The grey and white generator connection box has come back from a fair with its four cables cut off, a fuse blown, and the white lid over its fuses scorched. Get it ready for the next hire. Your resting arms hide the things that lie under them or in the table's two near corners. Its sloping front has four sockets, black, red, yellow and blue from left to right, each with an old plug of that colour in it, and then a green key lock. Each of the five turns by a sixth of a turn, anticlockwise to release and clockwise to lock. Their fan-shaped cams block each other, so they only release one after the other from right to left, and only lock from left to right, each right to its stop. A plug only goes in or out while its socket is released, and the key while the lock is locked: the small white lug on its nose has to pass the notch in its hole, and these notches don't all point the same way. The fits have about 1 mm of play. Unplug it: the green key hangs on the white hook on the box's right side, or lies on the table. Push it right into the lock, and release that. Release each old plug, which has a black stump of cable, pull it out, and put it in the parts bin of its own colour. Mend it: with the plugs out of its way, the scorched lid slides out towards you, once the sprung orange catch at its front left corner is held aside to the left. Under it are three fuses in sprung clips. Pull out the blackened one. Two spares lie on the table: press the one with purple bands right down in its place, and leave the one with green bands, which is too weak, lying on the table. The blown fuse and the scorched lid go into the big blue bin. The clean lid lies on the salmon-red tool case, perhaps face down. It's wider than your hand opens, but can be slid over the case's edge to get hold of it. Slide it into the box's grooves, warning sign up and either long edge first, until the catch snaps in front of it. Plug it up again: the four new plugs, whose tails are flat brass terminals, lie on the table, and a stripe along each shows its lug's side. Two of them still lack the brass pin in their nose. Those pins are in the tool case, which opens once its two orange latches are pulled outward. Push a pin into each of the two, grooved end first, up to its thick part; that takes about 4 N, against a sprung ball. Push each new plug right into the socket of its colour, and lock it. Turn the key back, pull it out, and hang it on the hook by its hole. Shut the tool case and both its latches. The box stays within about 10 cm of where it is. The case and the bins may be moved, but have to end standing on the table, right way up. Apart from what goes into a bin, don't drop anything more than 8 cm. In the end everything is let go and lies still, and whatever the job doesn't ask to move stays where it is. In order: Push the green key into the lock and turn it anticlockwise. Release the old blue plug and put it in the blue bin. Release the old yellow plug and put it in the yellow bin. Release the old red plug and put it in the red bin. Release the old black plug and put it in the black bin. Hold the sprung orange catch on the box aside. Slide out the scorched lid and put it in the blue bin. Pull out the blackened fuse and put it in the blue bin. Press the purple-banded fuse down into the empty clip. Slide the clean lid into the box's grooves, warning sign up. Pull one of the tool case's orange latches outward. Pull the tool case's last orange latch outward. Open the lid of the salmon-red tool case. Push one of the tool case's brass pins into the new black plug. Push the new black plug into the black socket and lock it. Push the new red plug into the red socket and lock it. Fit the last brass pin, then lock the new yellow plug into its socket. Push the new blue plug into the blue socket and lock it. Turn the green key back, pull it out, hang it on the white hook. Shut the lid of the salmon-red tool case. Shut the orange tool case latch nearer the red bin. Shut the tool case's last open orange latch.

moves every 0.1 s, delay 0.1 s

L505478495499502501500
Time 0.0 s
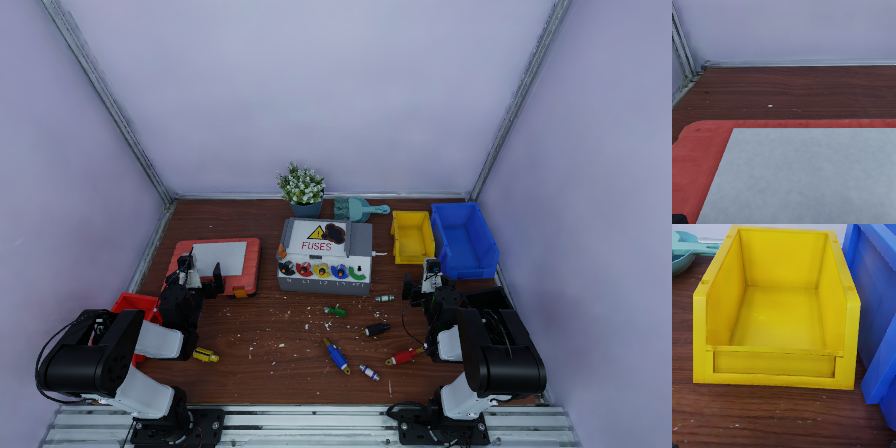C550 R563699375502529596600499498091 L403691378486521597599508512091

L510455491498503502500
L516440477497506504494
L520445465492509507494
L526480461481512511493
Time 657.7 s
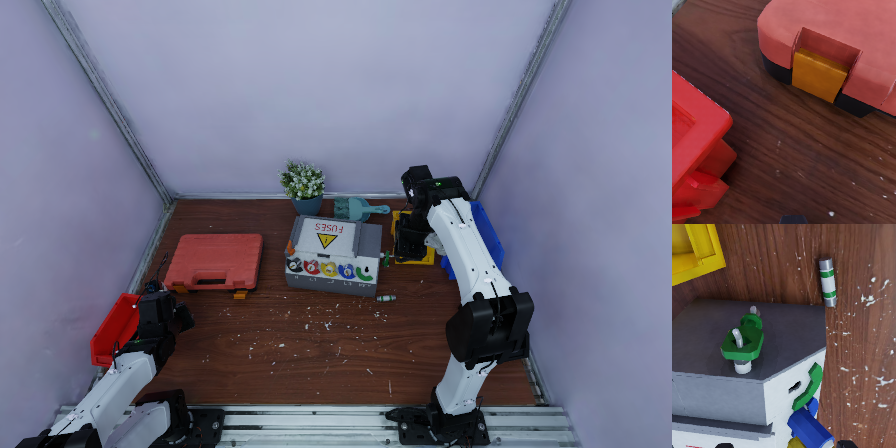C550 R540665368487598514483511402046 L389704348468570564589499545000

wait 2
L515500505500506500500
L530499510500511500500
L535500512500513500500
L536499510500513500500
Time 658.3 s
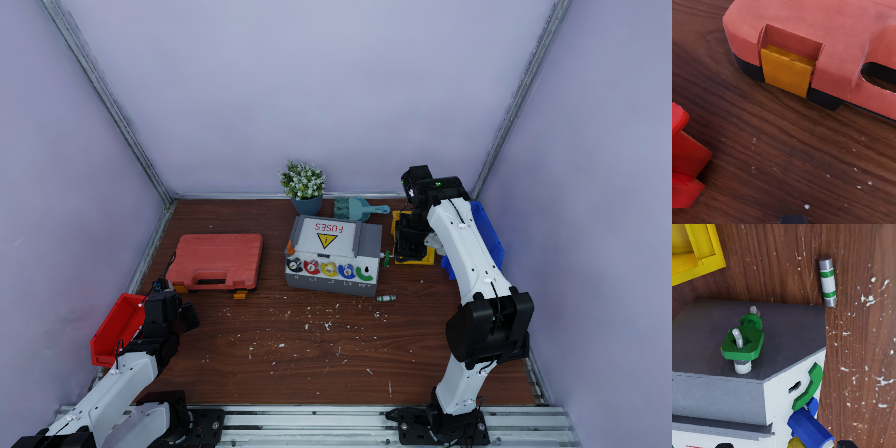C550 R540665368487598514483511402046 L395704350473570567593499538000

L536497510501512500500
L534495510502511501500
L537495509502512500500
L536492509503511500500
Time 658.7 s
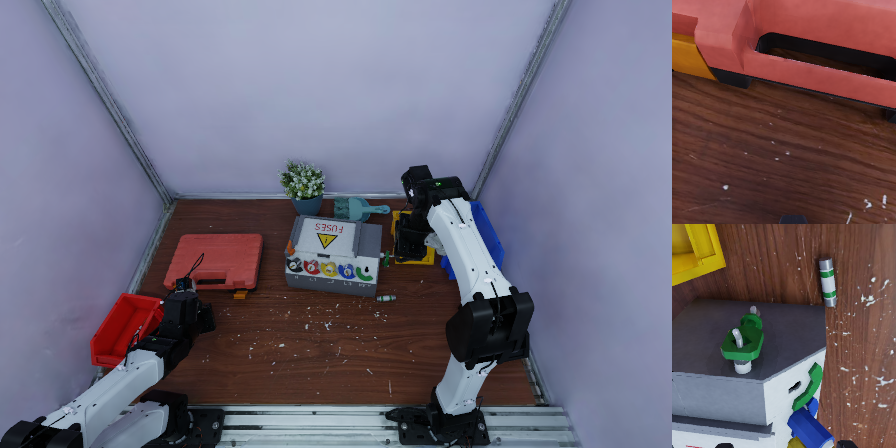C550 R540665368487598514483511402046 L407706350484571568597501523000

L536490509504511500500
L524489510504506499500
L519488510504505499500
L518487510505504499500
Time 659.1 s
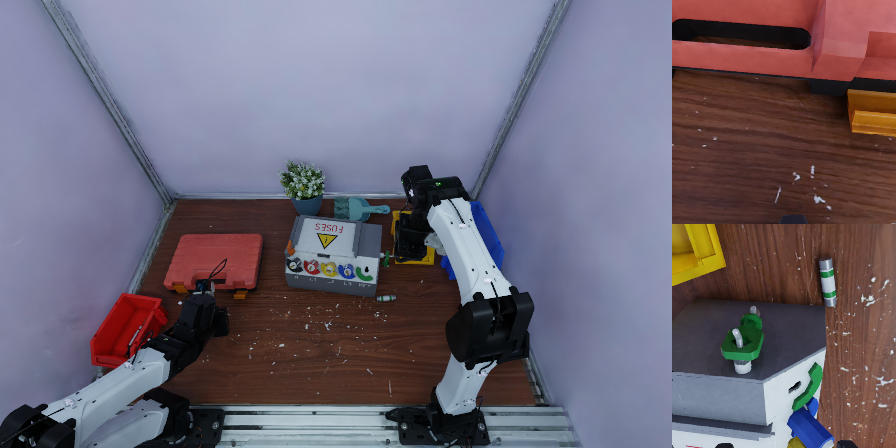C550 R540665368487598514483511402046 L418707350492572569599501510000

L520487509505505499500
L519488508504505499500
L515488509504503499500
L513488509504503499500
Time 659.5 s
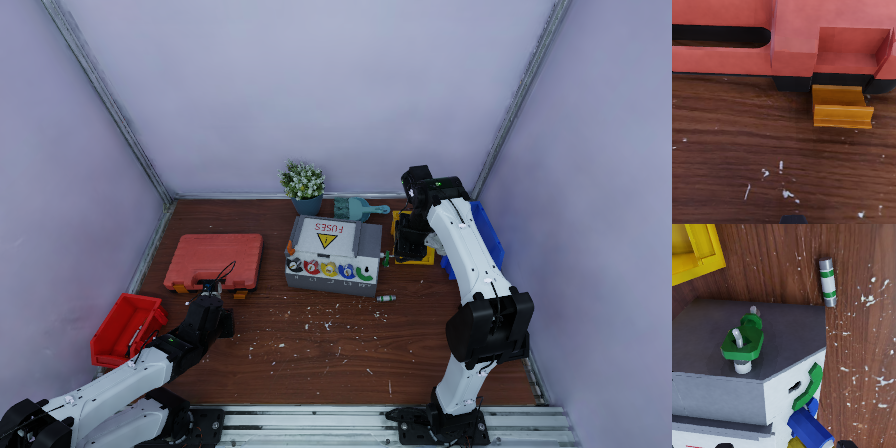C550 R540665368487598514483511402046 L422707349496572570600502504000

L513489508504503499500
L513489508504503498500
L513489508504503498500
L511489509504502498500
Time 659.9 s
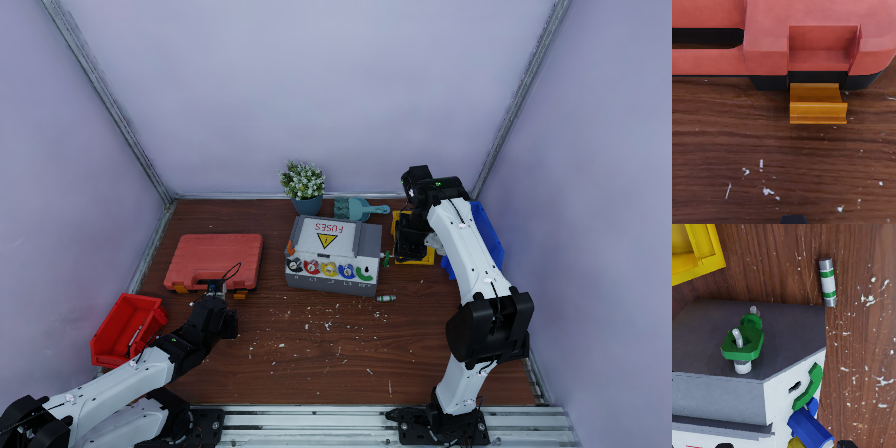C550 R540665368487598514483511402046 L425706349498571570600502501000

L509489509504501499500
L507489509504500499500
L506488510504500498500
L505488510504500498500
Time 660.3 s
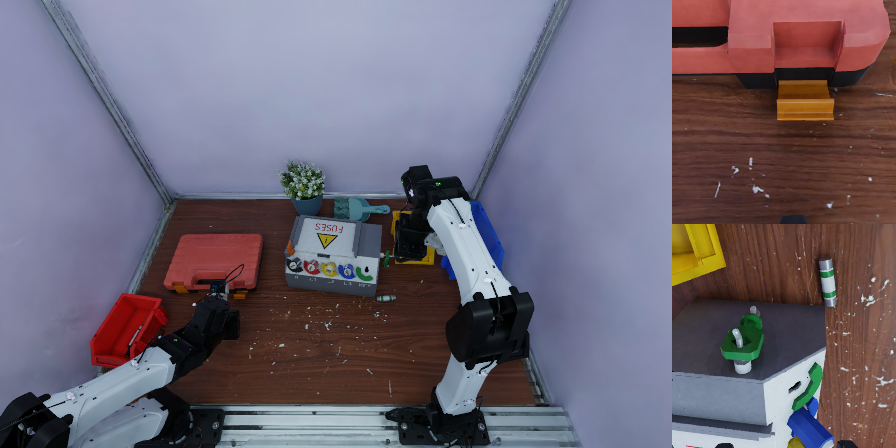C550 R540665368487598514483511402046 L427707349499571570600502499000

L505488510504500498500
L504490508503500498500
L502495505
L501499502
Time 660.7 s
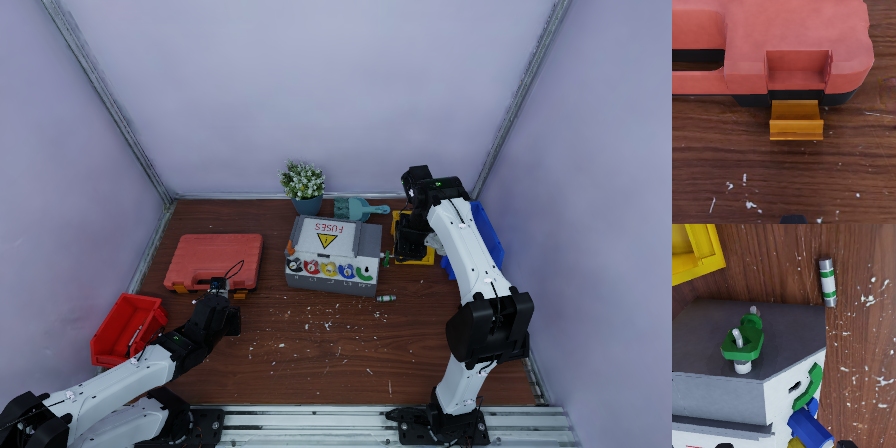C550 R540665368487598514483511402046 L428704351500569572600500499000

hold
hold
hold
hold
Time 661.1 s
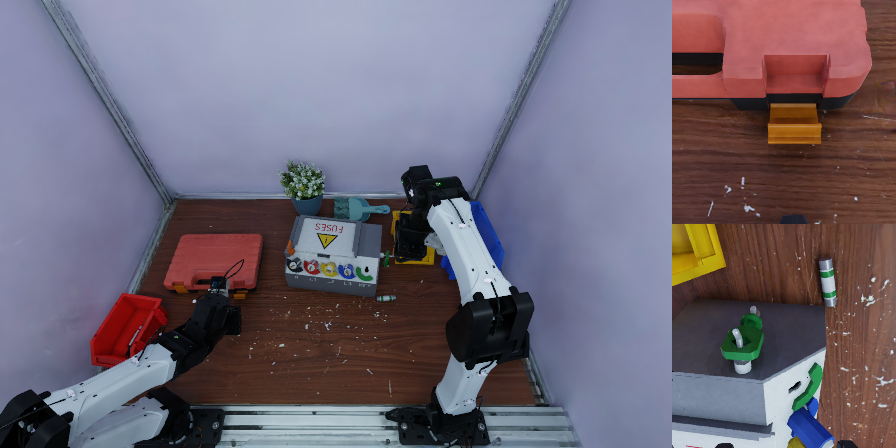C550 R540665368487598514483511402046 L428704351500569572600500500000

L500509506500500501500
L501518511499499501500
L501526516
L501528518500499502500
L501518514
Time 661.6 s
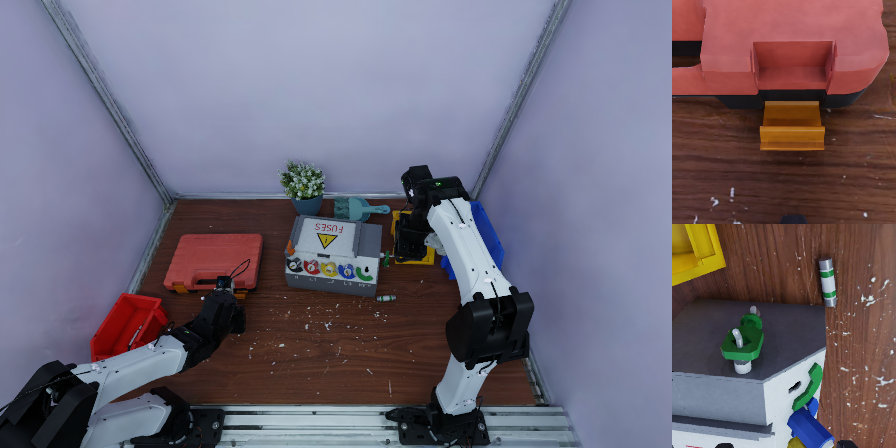C550 R540665368487598514483511402046 L429710354498572570600502501000

L501510508503501500500
L499503504503501500500
L497505501
L496511498
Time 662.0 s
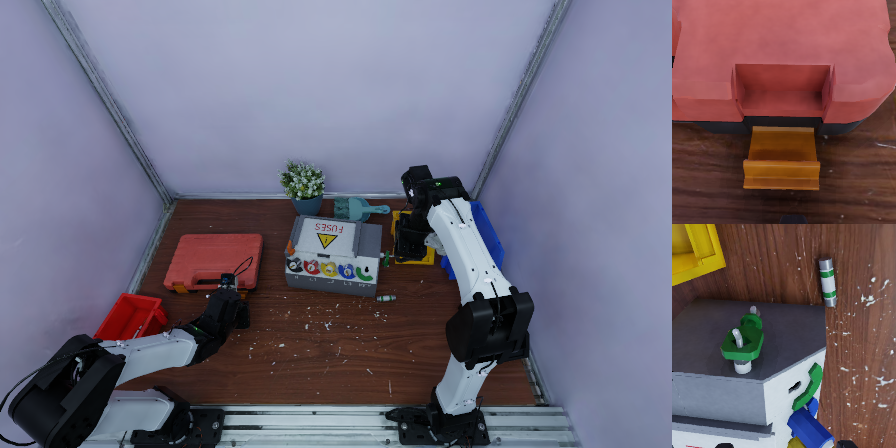C550 R540665368487598514483511402046 L430712358499569572600500502000

L496513496498501502500
L496512497498502502500
L496511499498502502500
L496511501498502502500
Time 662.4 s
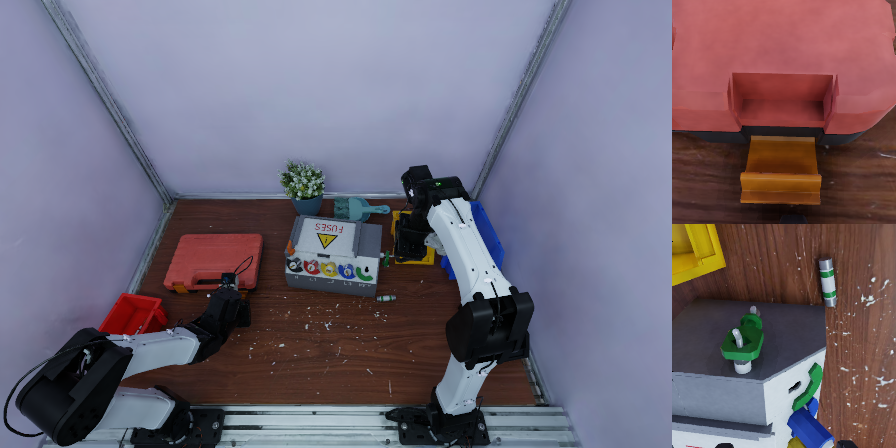C550 R540665368487598514483511402046 L430713360498568573600500503000

L497511501497502502500
L499505503498502502500
L500498505500503501500
L501493507
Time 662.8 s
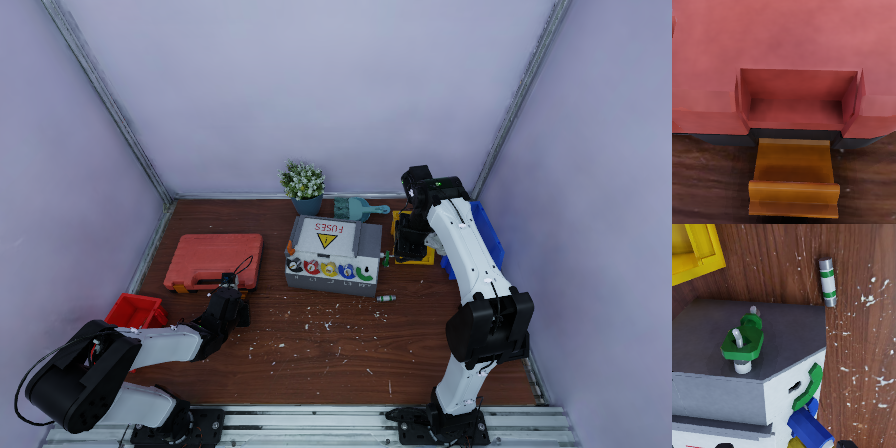C550 R540665368487598514483511402046 L429715361497569572600501503000

L500492507501502501500
L501489509
L501487510502501500500
L499486510
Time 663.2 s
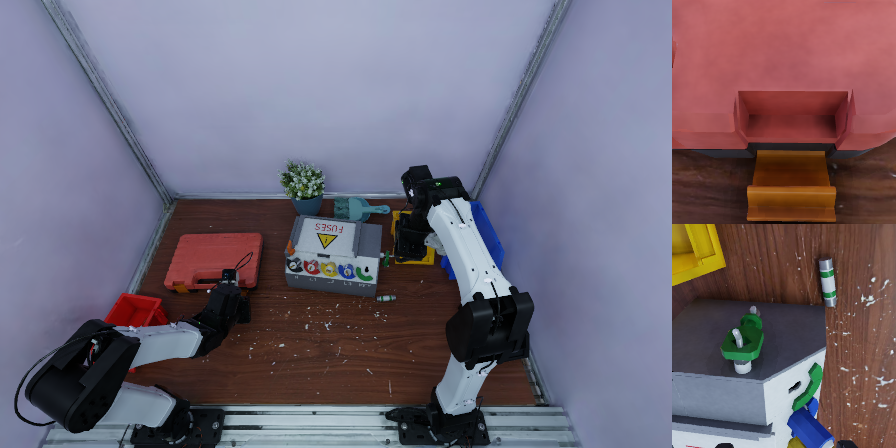C550 R540665368487598514483511402046 L429713363498569572600501502000

L499486509
L499487509
L499487510
L499489512
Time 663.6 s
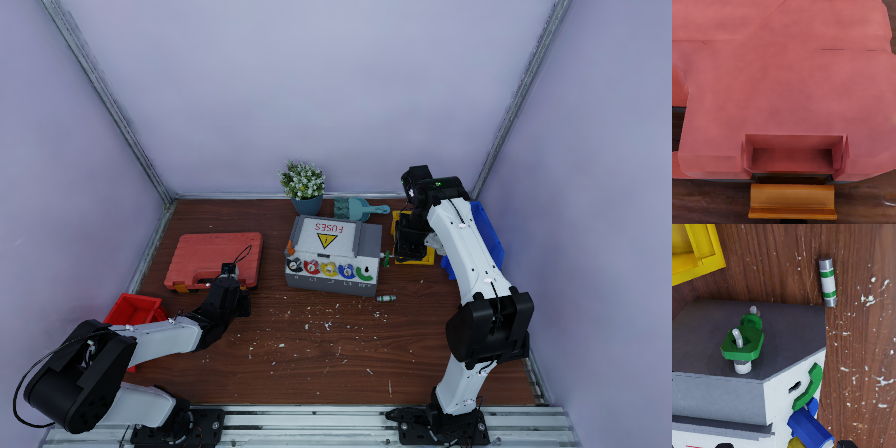C550 R540665368487598514483511402046 L429710366497569573600500503000

L499490513501502501500
L499491514502502501500
L499494512
L500499507
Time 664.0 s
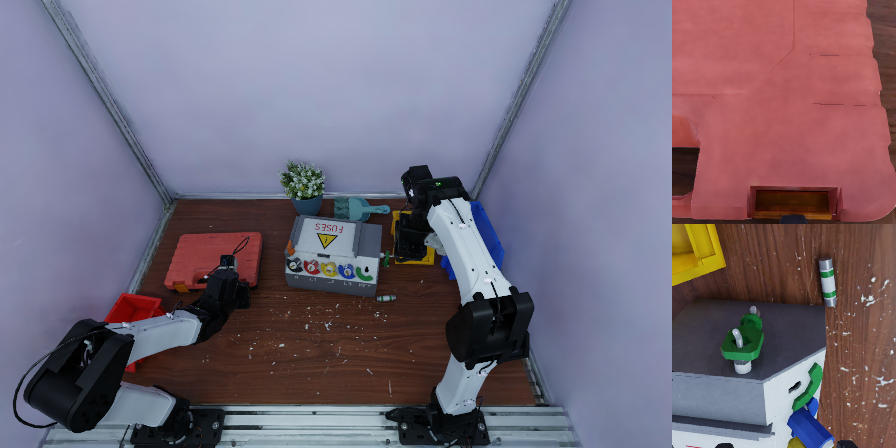C550 R540665368487598514483511402046 L429706370498567575600500504000

L500501504
L500503501
L499504500
L499504499
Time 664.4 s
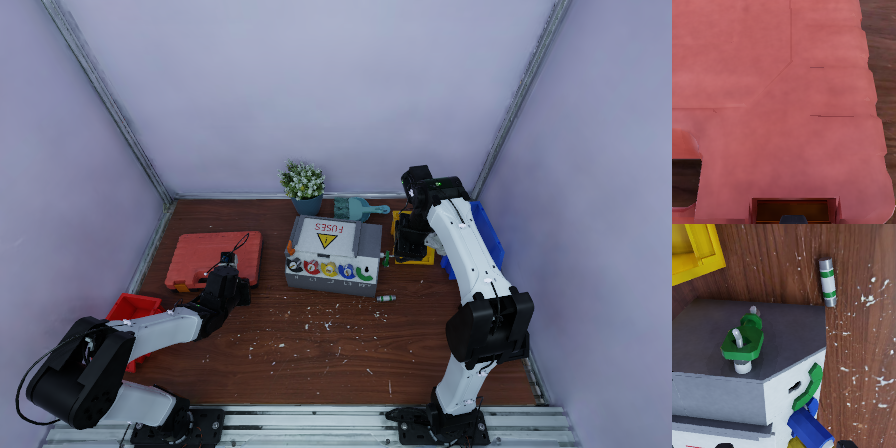C550 R540665368487598514483511402046 L429705372498566575600500504000

L500504499
L500509486497502502500
L501514474495502502500
L501512462494502502500
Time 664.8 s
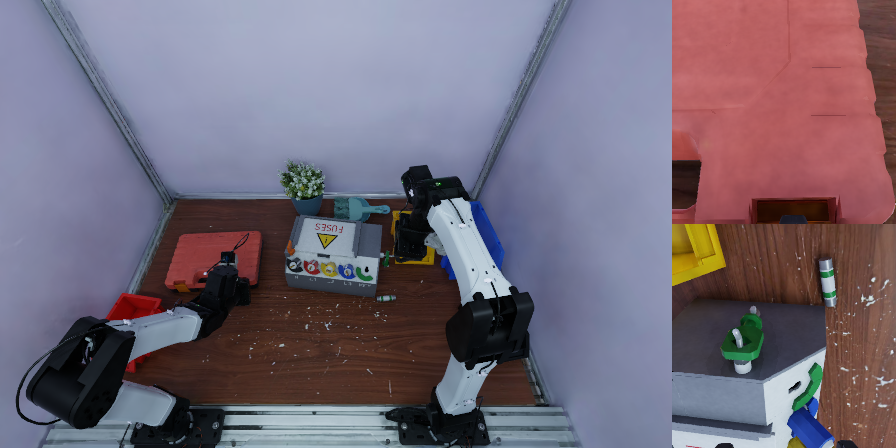C550 R540665368487598514483511402046 L429706372498566575600500502000

L500506457495501501500
L499499462497500501500
L496499467497498501500
L494503470496497502500
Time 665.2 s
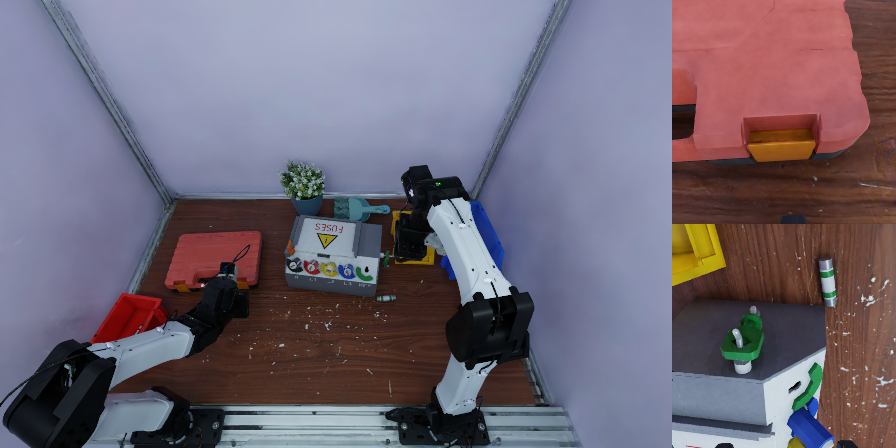C550 R540665368487598514483511402046 L431705362501567574600500498000

L493505473495497502500
L493506476496497502500
L492506478496496502500
L493507479496497502500
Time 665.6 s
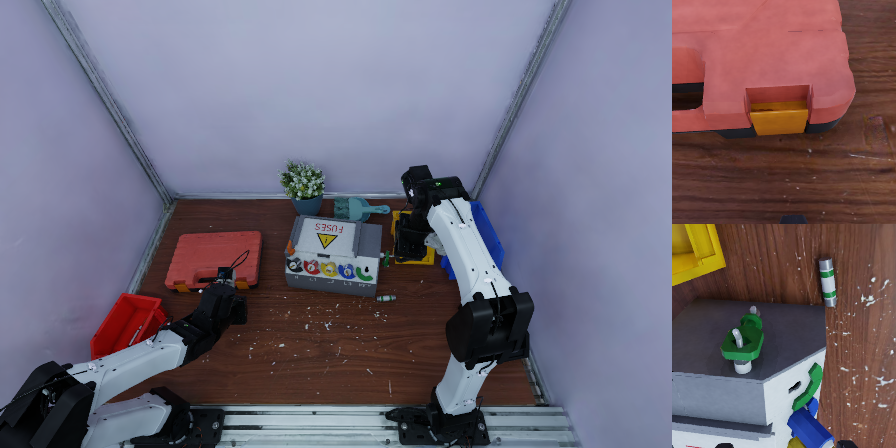C550 R540665368487598514483511402046 L431703358501568574600500498000

L493506480496497502500
L492506480497497502500
L493507482497497502500
L492508484497497502500
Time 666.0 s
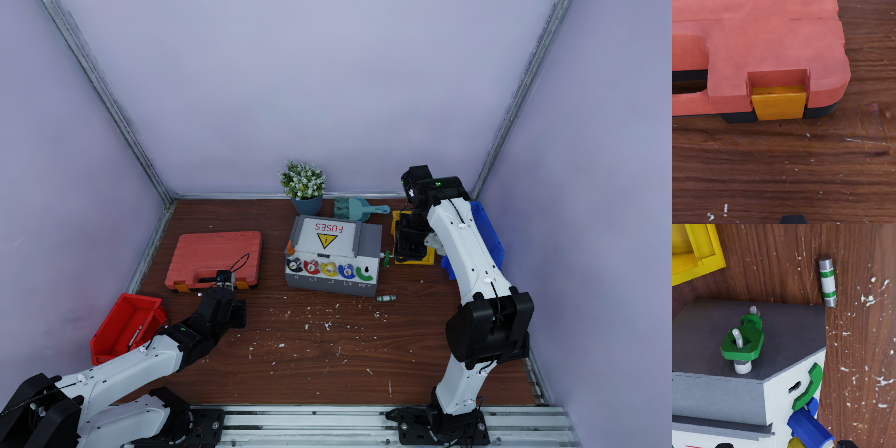C550 R540665368487598514483511402046 L431702355501568573600500498000

L492509487497497502500
L492509489497497502500
L493508490497497502500
L494508491498497502500
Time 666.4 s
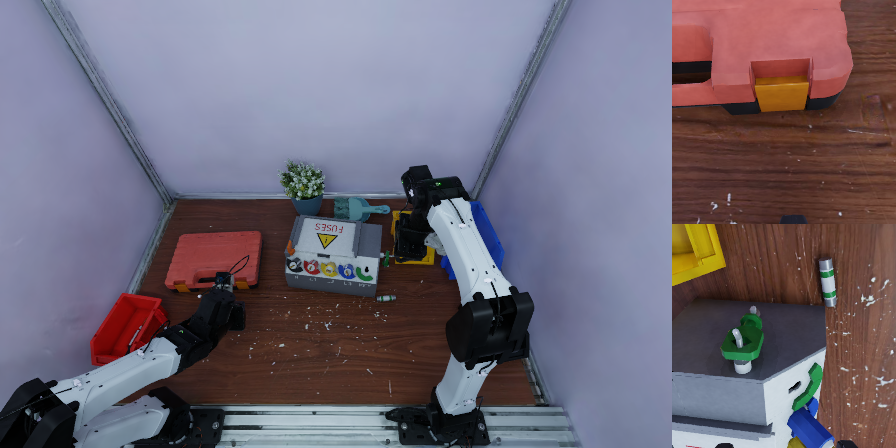C550 R540665368487598514483511402046 L430702353500569572600501499000

L495506492498498501500
L496504495
L498501498
hold
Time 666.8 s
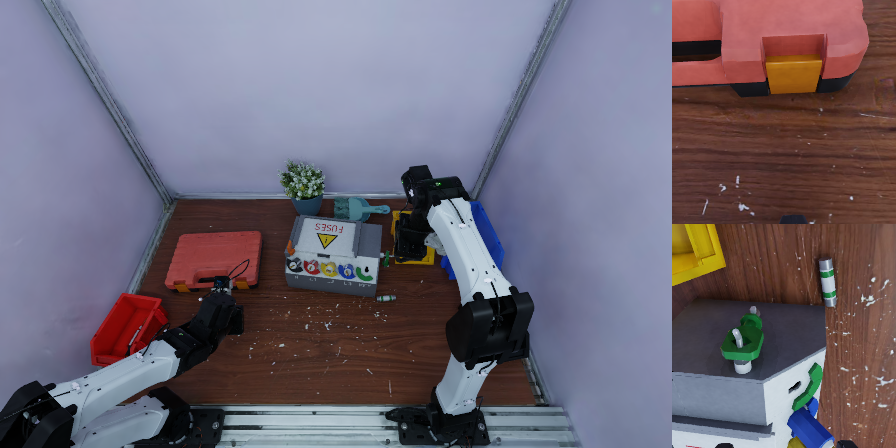C550 R540665368487598514483511402046 L429704351498570571600502500000

hold
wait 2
L497486488500500501523
L493471476500500501523
L490458466500500501539
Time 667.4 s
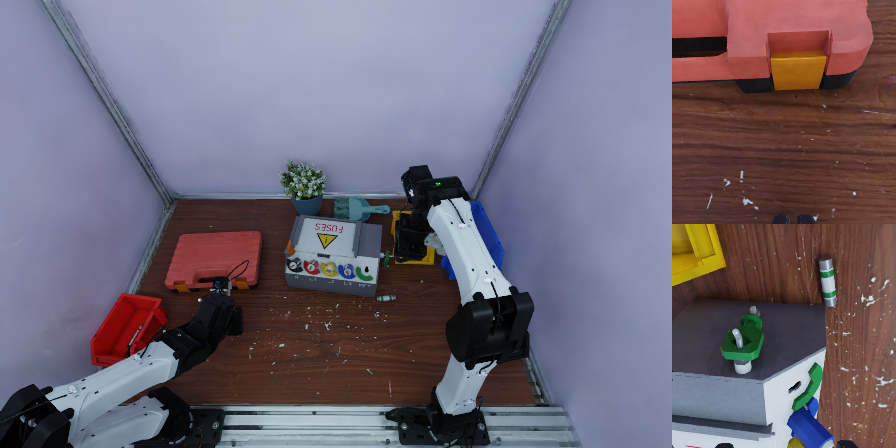C550 R540665368487598514483511402046 L428703349498570571600502500014

L488454463498499501524
L490473472495499503513
L490492481493498504500
L492506489493498505500
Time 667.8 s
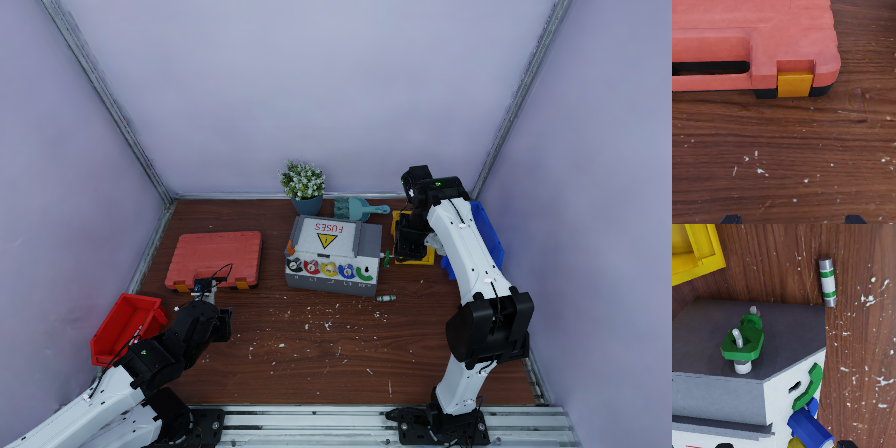C550 R540665368487598514483511402046 L427688341501566575600499500046

L495504495496499503500
L499498499
L500497501
L501496502
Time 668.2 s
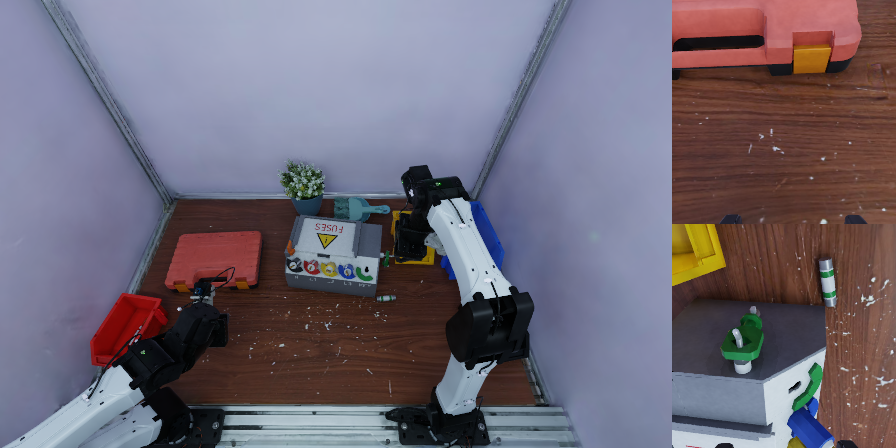C550 R540665368487598514483511402046 L425690339498570571600502501046

L501495502
L501495502
L501496502
L501498501
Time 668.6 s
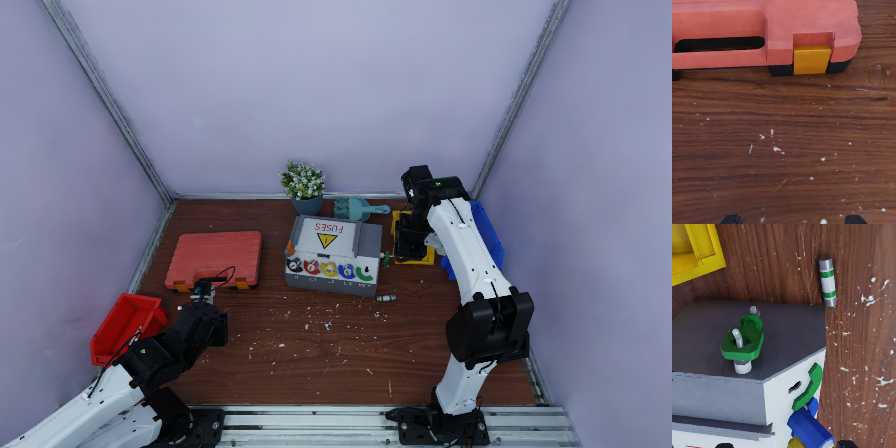C550 R540665368487598514483511402046 L425690339498570571600503501046

hold
hold
hold
hold
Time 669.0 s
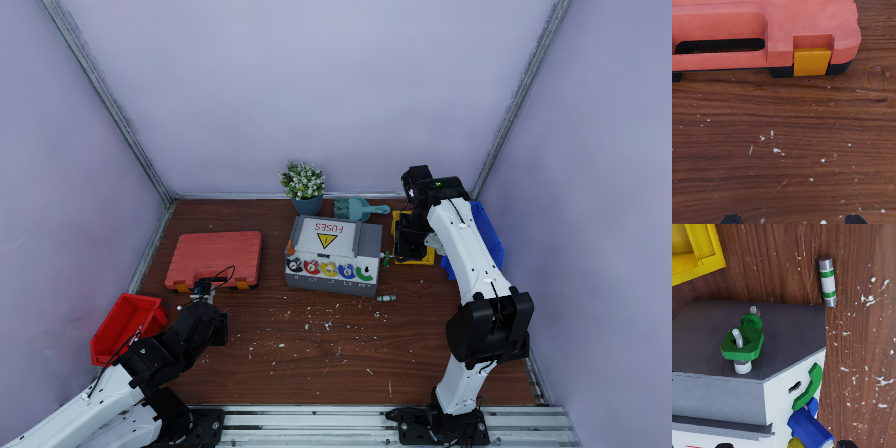C550 R540665368487598514483511402046 L425689339498570571600502501046

hold
hold
hold
hold
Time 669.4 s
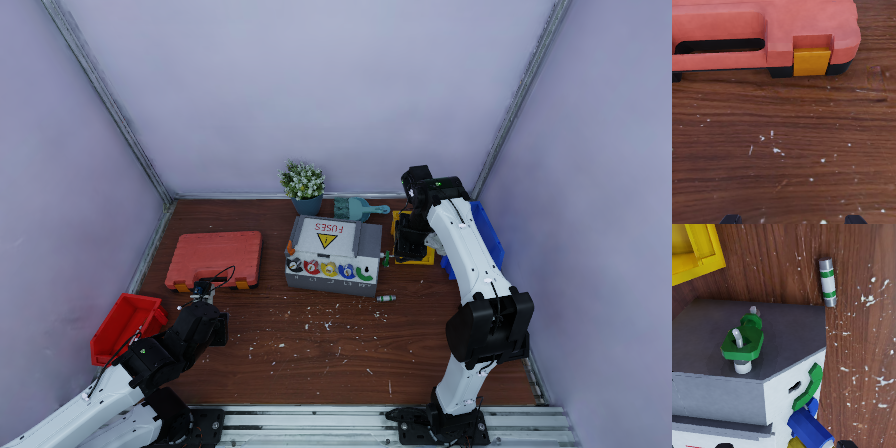C550 R540665368487598514483511402046 L425689339498570571600502501046

hold
hold
hold
hold
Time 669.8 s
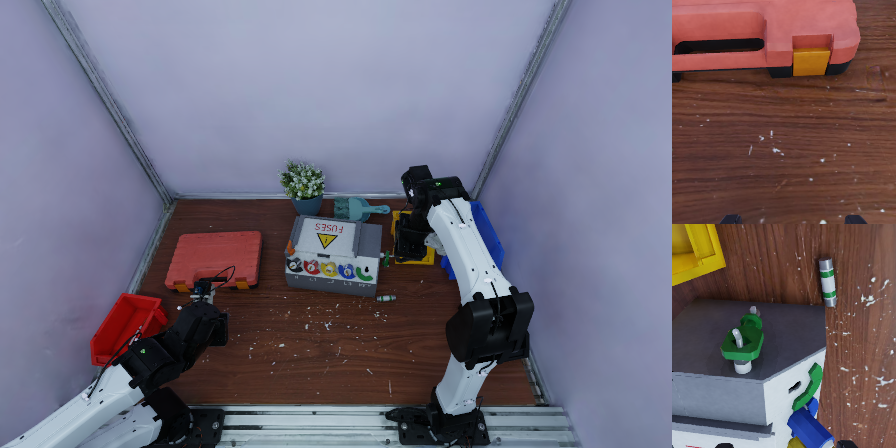C550 R540665368487598514483511402046 L425689339498570571600502501046

done
